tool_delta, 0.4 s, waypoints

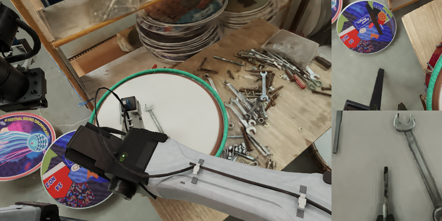R -95 491 228, -5 78 63, 99 -4 12, 5. L -316 404 294, -5 97 23, 98 1 18, 20. Camera 655, -7 84 54, 100 8 0

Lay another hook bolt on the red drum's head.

R511482504501499503495 L500500500500500500500
